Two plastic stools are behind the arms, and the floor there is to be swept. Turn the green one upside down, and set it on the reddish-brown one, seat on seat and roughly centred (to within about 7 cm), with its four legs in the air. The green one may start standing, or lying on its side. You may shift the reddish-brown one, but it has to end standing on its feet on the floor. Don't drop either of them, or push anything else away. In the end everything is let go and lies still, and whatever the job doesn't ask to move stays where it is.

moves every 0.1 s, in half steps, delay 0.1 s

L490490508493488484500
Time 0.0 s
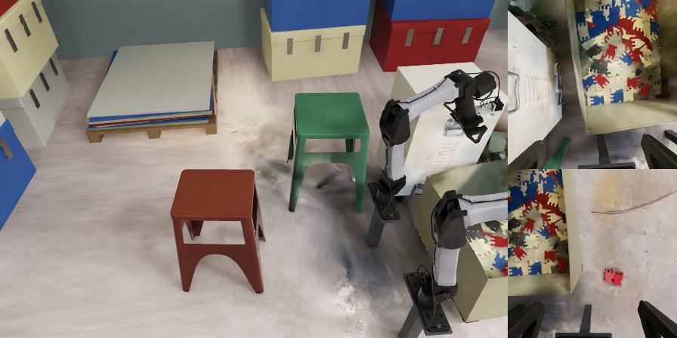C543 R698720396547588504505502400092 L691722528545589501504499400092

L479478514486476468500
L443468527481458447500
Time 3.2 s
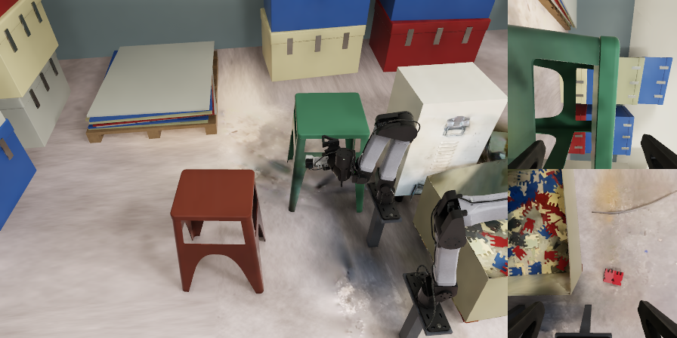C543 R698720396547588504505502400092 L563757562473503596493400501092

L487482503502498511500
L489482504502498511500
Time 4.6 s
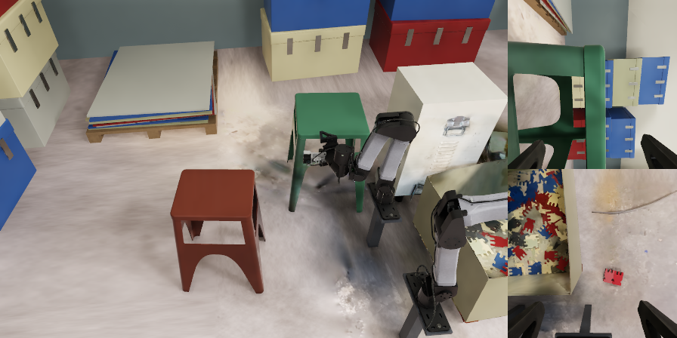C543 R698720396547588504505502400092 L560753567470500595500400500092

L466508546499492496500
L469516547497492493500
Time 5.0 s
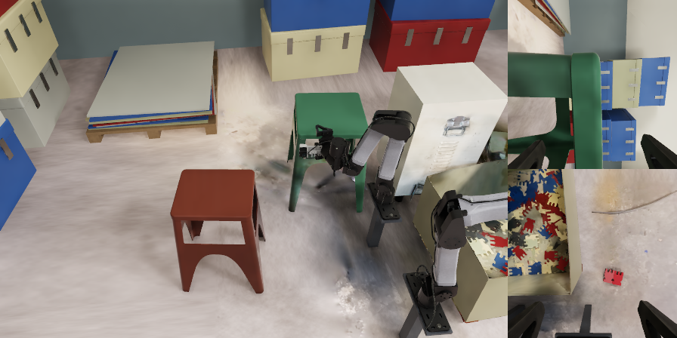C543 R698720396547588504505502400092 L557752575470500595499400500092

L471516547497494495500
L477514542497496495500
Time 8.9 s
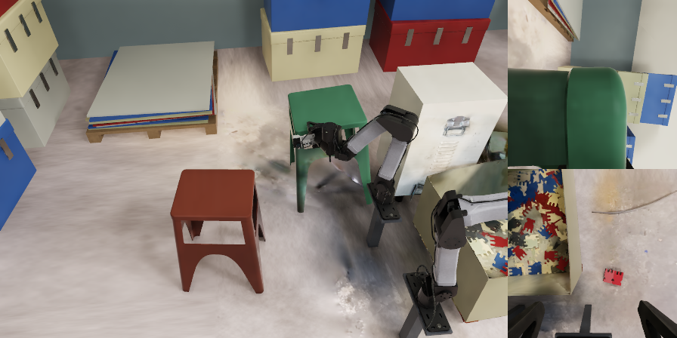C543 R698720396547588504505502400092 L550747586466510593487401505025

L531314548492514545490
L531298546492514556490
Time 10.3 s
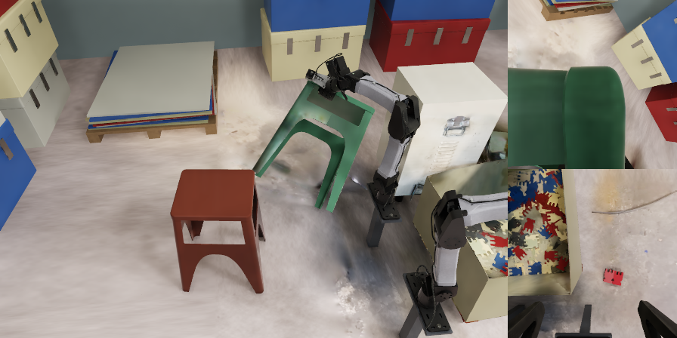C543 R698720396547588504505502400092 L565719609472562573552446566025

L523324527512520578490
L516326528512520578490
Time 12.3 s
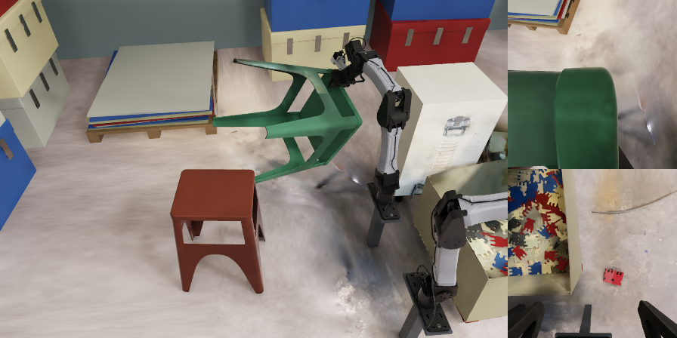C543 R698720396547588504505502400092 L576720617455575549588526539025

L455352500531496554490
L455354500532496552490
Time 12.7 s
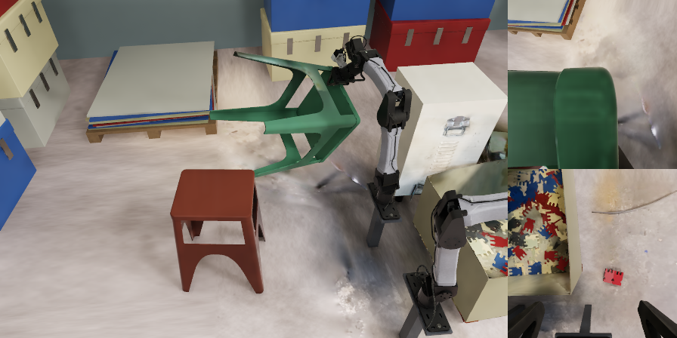C543 R698720396547588504505502400092 L574715619451569553586531539025

L469402493523494536490
L473426494516494528490
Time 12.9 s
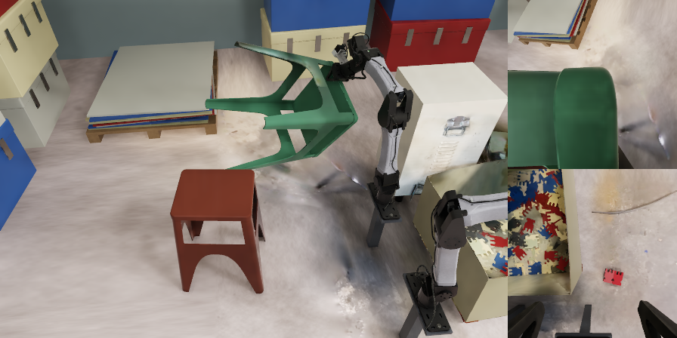C543 R698720396547588504505502400092 L573709618446563556584535541025

L477452503512494521490
L481476512507496514490
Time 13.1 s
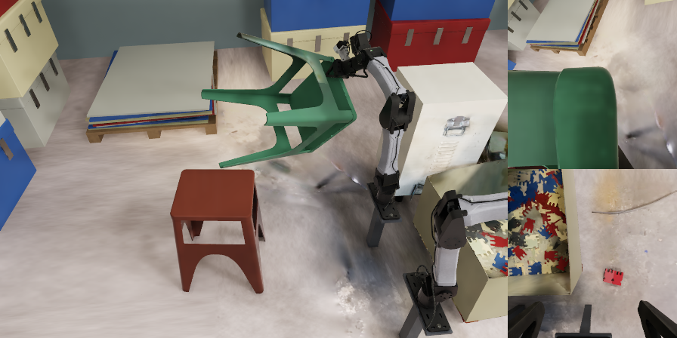C543 R698720396547588504505502400092 L572705616443559556582538543025

L490490518505498507490
L496500518
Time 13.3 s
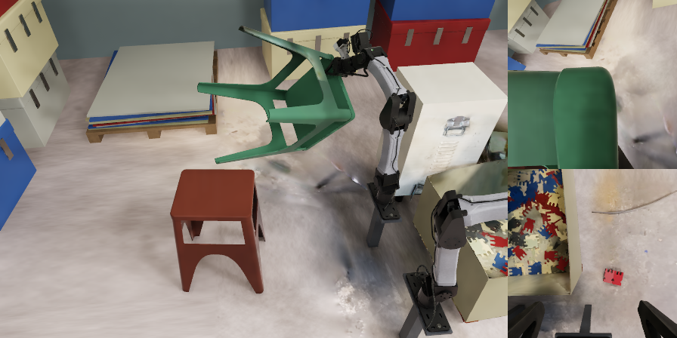C543 R698720396547588504505502400092 L570702616439556556579541545025

L501504516
L501508515
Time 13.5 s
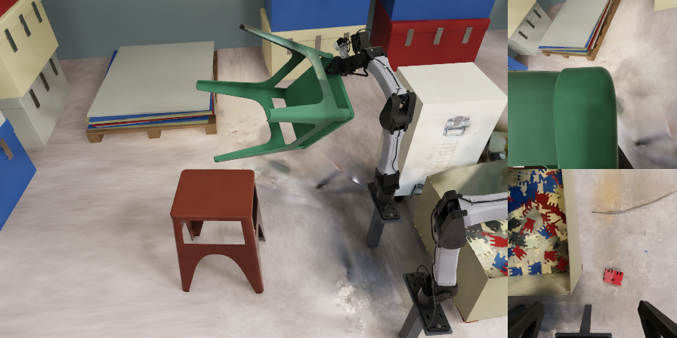C543 R698720396547588504505502400092 L570701616438555557579541546025

L501510513
L502512511
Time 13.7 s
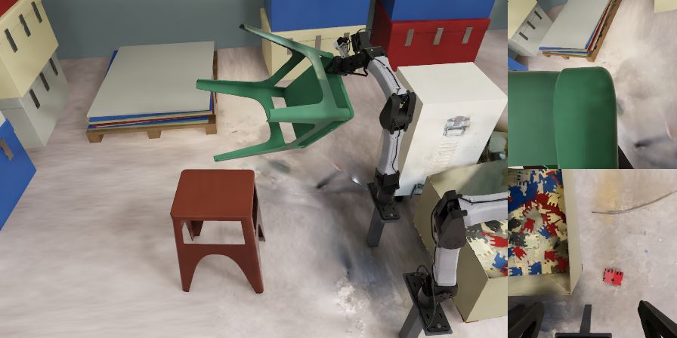C543 R698720396547588504505502400092 L570701617438554557579541546025

L502512511
L500512510
L500512510
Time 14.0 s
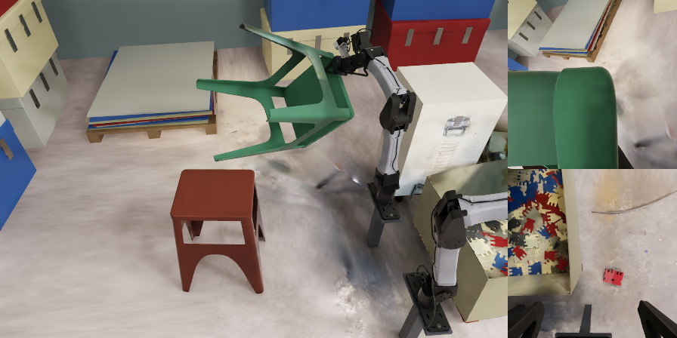C543 R698720396547588504505502400092 L570701617438554557579541546025

L500512508
L501510504
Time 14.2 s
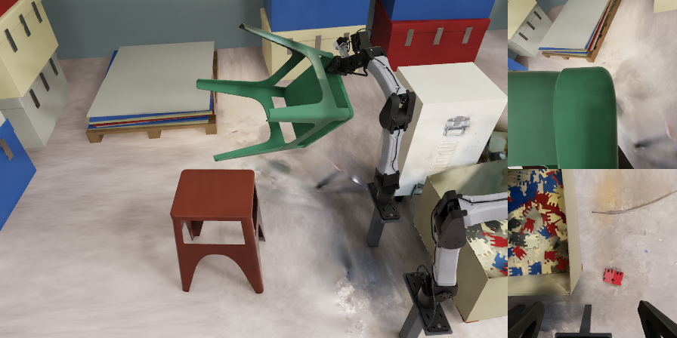C543 R698720396547588504505502400092 L570702618438554557579541546025

L502504502
hold
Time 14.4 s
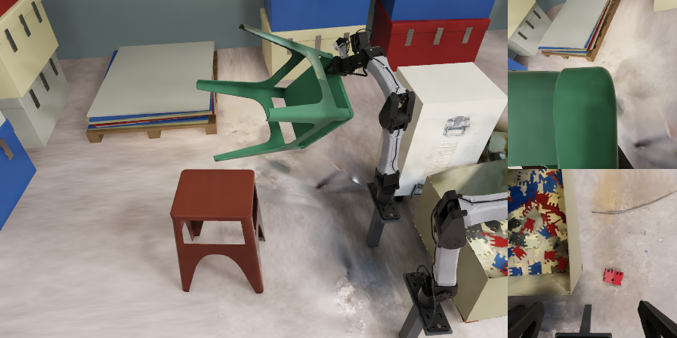C543 R698720396547588504505502400092 L570702618438555557579541546025

hold
L495498497496502507490
L487492495490504518490
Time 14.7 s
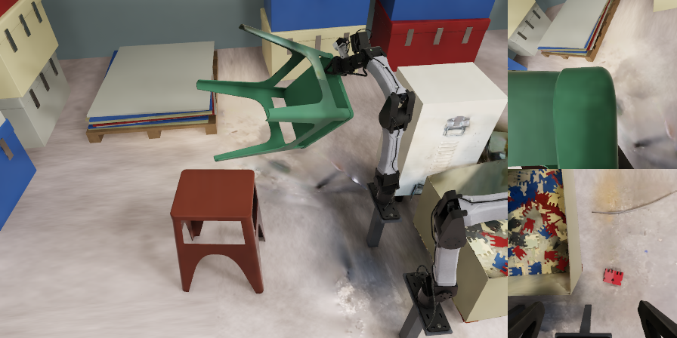C543 R698720396547588504505502400092 L570702618439555557579541545025

L475484494485504530490
L463478492481504541490
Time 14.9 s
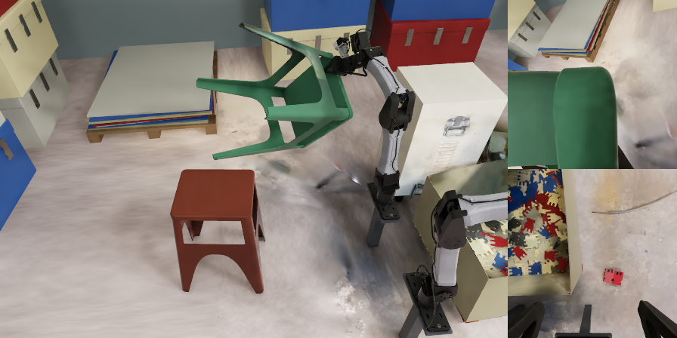C543 R698720396547588504505502400092 L570702618439554557579543544025

L443474481475498550490
L425476469469492557490
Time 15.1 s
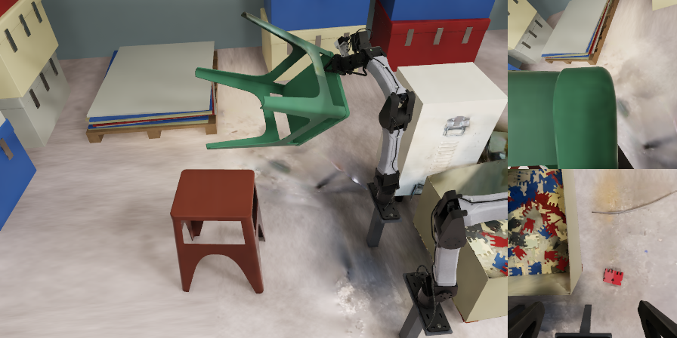C543 R698720396547588504505502400092 L569699619436550559576552539025

L409482456465486558490
L394484442463482557490
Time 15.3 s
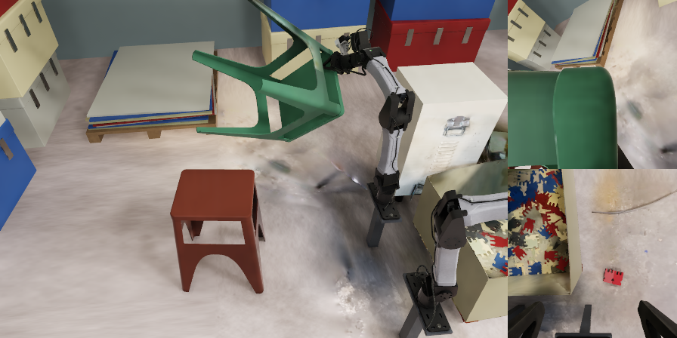C543 R698720396547588504505502400092 L566698620433547558572560536025

L388478431463478556490
L389466425466478554490
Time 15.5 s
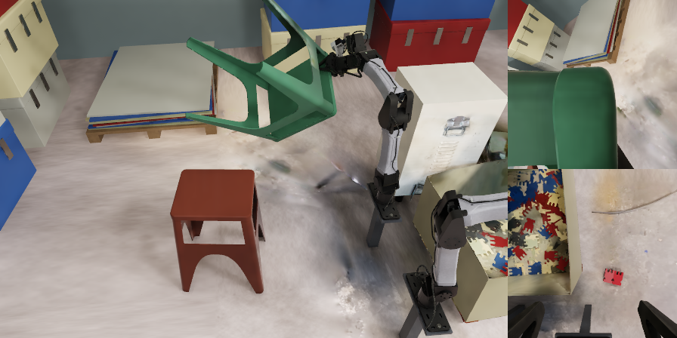C543 R698720396547588504505502400092 L557700617425543551562572530025

L395454420468478554490
L397446418470478553490
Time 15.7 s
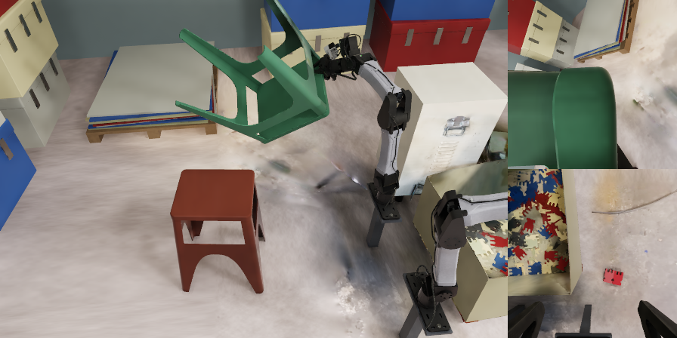C543 R698720396547588504505502400092 L551700614421540546556578527025

L396446412471476551490
L396444406471476549490
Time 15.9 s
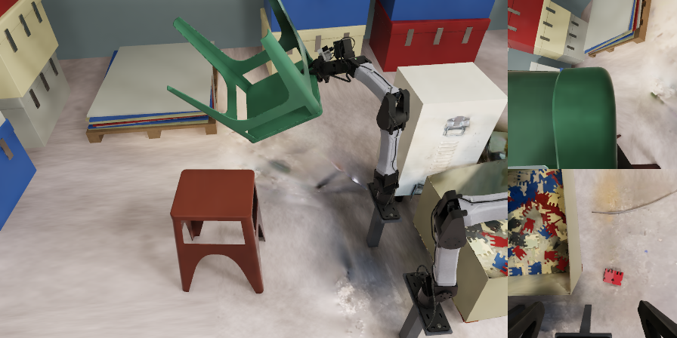C543 R698720396547588504505502400092 L541700610415535539545587522025

L389448396473472547490
L389452390474470544490
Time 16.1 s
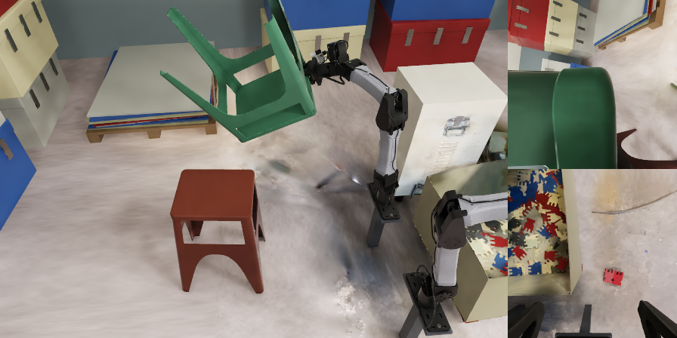C543 R698720396547588504505502400092 L532699604410530532536592517025

L390458384477468540490
L394462387478468536490
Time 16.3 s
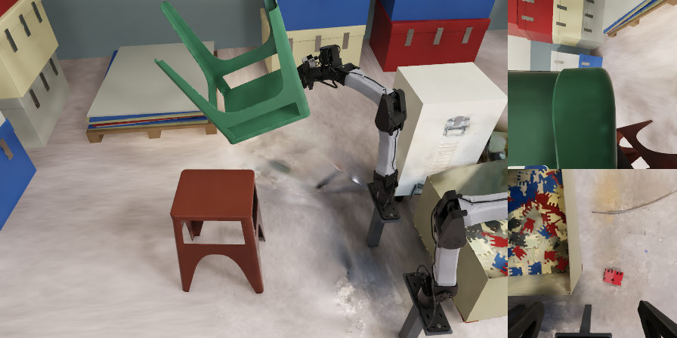C543 R698720396547588504505502400092 L522699596406525523529595512025

L397472392483468533490
L399482398483470531490
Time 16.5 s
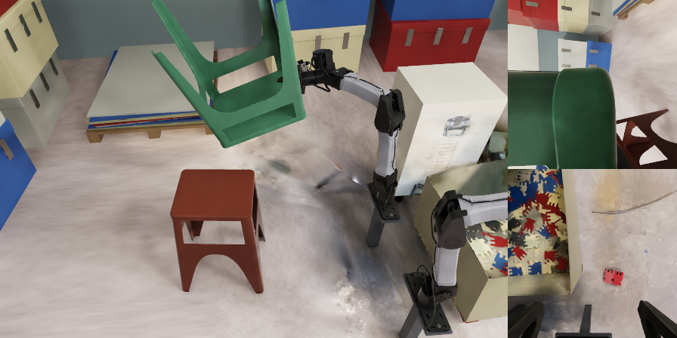C543 R698720396547588504505502400092 L514698587403520513521597510025

L398500404484474527490
L397520410485476521490
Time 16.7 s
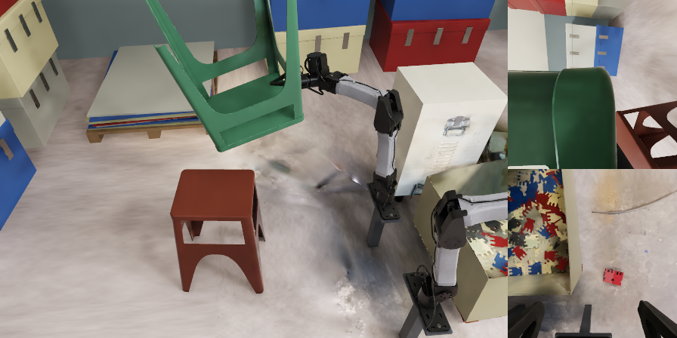C543 R698720396547588504505502400092 L506696578401514502514599509025

L400534415484480517490
L403540418485484513490
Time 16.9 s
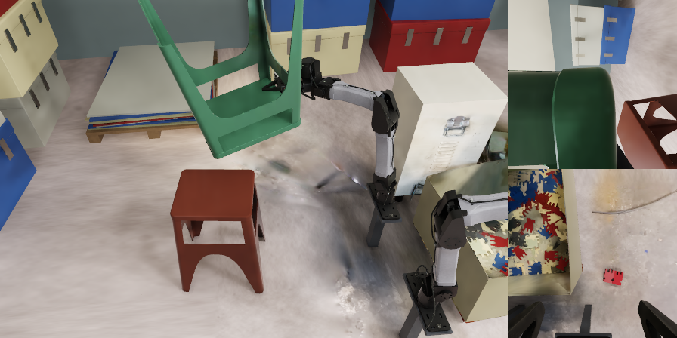C543 R698720396547588504505502400092 L500698572401511494510599507025

L409542419487488514490
L413538420487490514490
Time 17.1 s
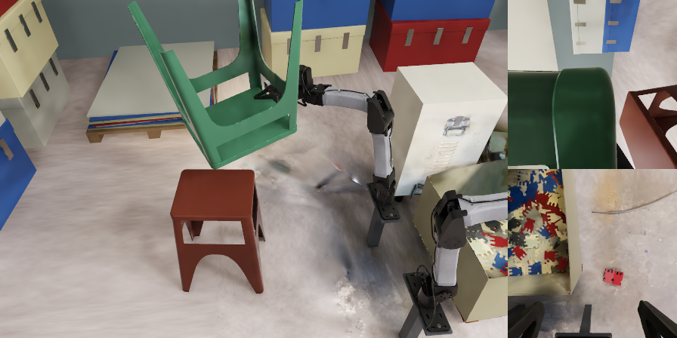C543 R698720396547588504505502400092 L492703564401509485509600504025

L417536419488490516490
L418532417490492516490
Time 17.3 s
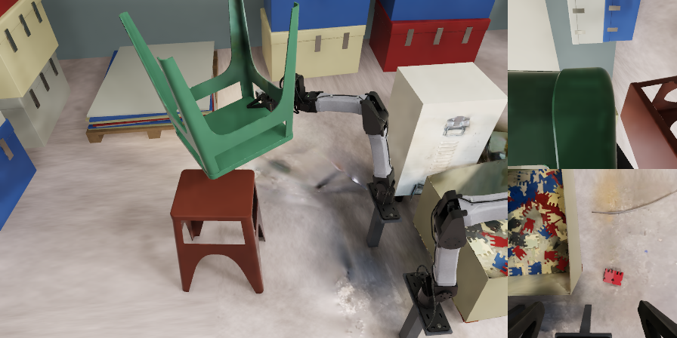C543 R698720396547588504505502400092 L483709554403507476507600500025

L422532418490494516490
L422532416492496519490
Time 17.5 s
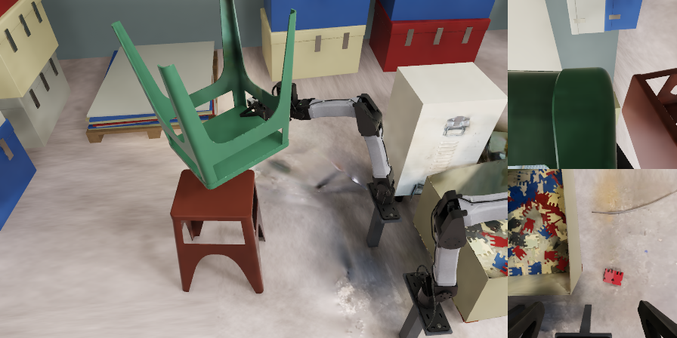C543 R698720396547588504505502400092 L478712548404506471506600499025

L422534418492498519490
L423532422492500519490
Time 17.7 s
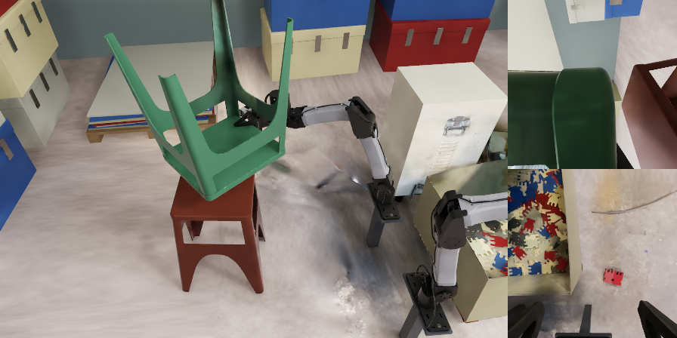C543 R698720396547588504505502400092 L472718539406504465505600497025

L426526435491504521490
L430512446493508521490
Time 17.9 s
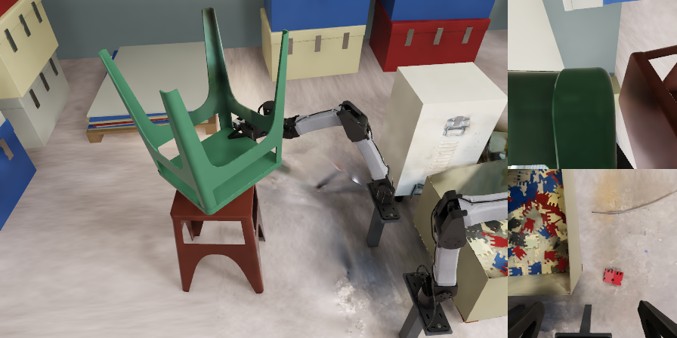C543 R698720396547588504505502400092 L467726530409503459506600494025

L442494467496512526490
L453476482498516528490
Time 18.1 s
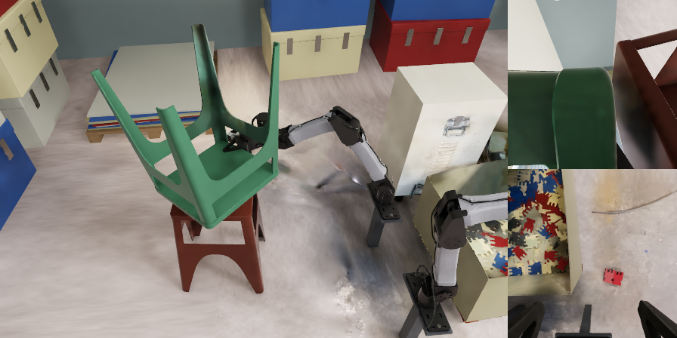C543 R698720396547588504505502400092 L461737522412505453510599492025

L469464501500520531490
L477460513502520529490
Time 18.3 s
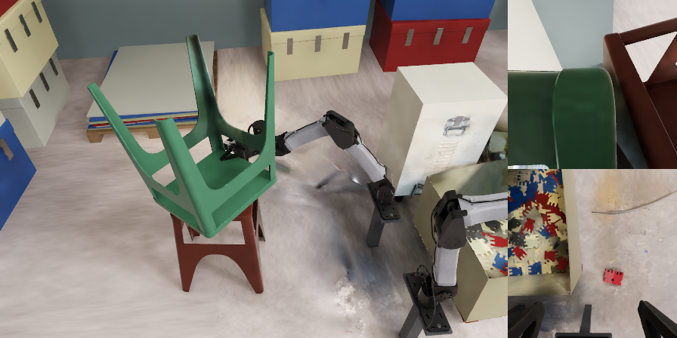C543 R698720396547588504505502400092 L459742520413504452510599491025

L483460521502522529490
L485468521501522525490
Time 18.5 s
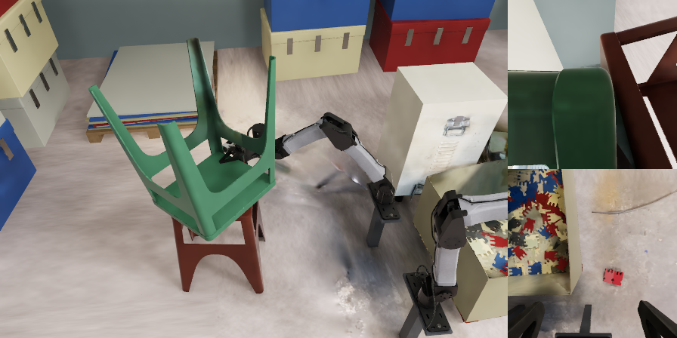C543 R698720396547588504505502400092 L459742520412501452506599492025

L488480520500522520490
L490494518499520514490
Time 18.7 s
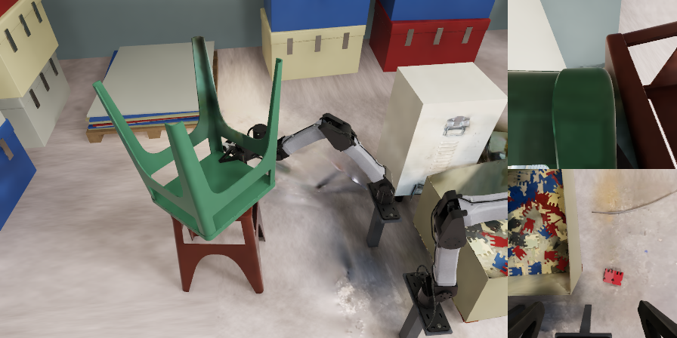C543 R698720396547588504505502400092 L458741520412498452502600493025

L490506516498520510490
L492520517499520506490
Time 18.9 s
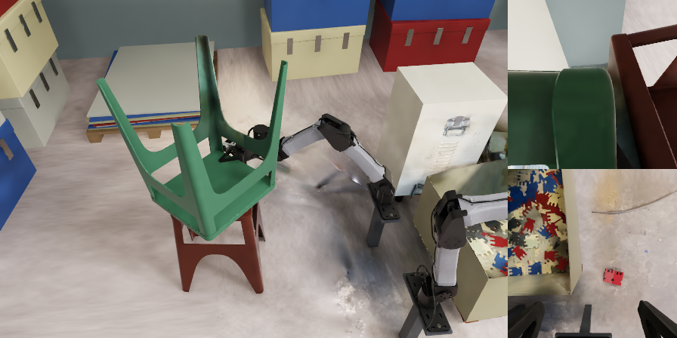C543 R698720396547588504505502400092 L458741519413496451499600493025

L490540518502520498490
L490560518506522491490
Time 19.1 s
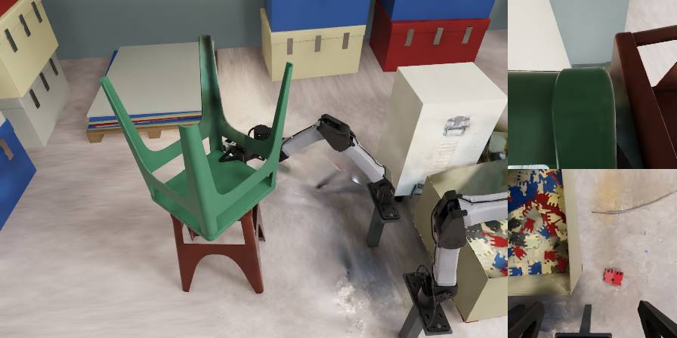C543 R698720396547588504505502400092 L458740519413495450497600494025

L489572520509524486490
L489584522510524482490
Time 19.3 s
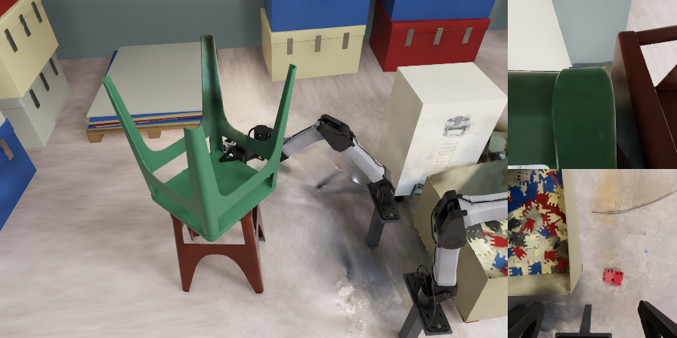C543 R698720396547588504505502400092 L459740519414494449495600496025

L489584522508526481490
L487586524505526478490
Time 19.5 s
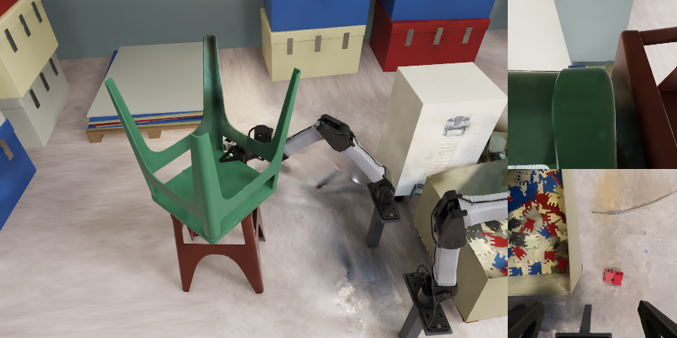C543 R698720396547588504505502400092 L459740519414493449494600498025

L487586524501526476490
L486588526498526473490
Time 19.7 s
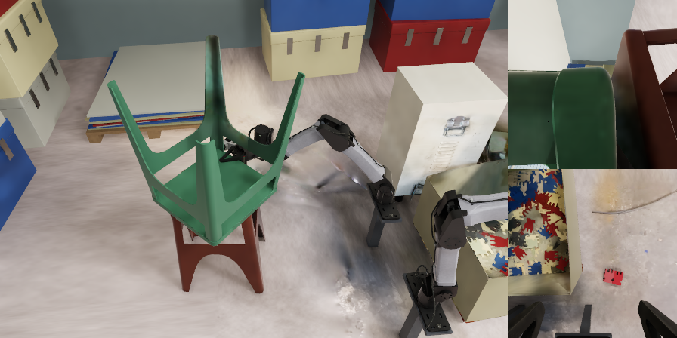C543 R698720396547588504505502400092 L459739518415493448492600500025

L486588528496528472490
L486588526496528472490
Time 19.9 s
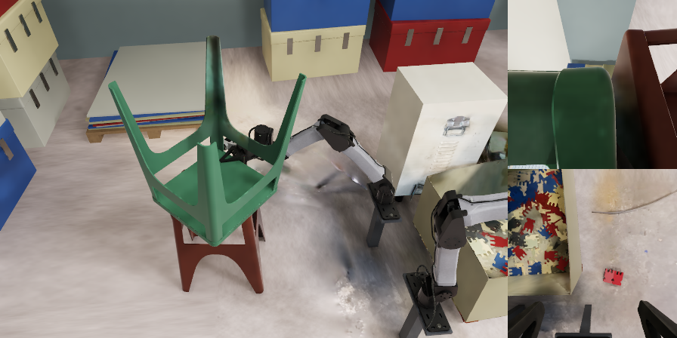C543 R698720396547588504505502400092 L459739518415493448491600501025

L486588528496528472490
L486588528496526472490
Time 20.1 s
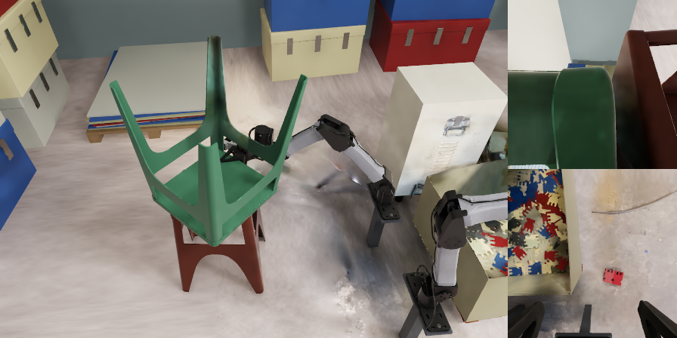C543 R698720396547588504505502400092 L459739518415492449490599501025

L484588527495524468490
L484588525493522468490
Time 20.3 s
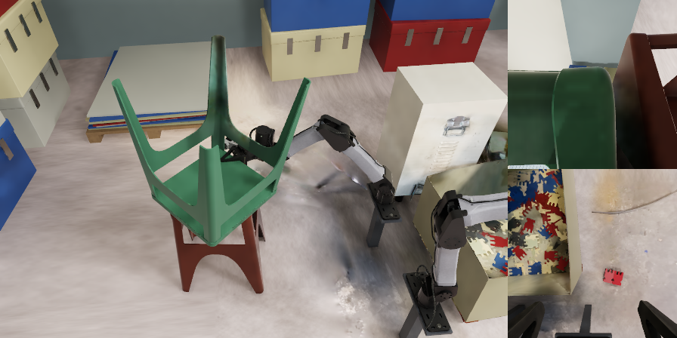C543 R698720396547588504505502400092 L459739518414491450488599502025

L483588523493520466490
L485586521493516468490
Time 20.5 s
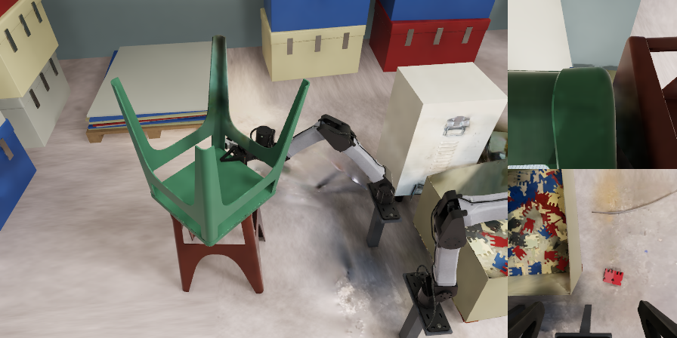C543 R698720396547588504505502400092 L459739519412491453488599503025

L486584519493514468490
L486584517493512468490
